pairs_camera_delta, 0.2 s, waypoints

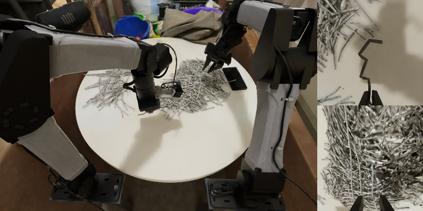R 203 -155 672, -29 50 82, 90 43 6, 23. L -30 16 576, 8 57 82, 21 79 -57, 6. Camera 549, -3 -60 -80

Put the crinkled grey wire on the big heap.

R: position x=+2 y=-3 z=-17 rotation rx=+0.4 ry=-0.4 rz=-0.5 grip=+1 | L: position x=+31 y=-41 z=+10 rotation rx=-7.2 ry=-9.3 rz=-19.8 grip=-4
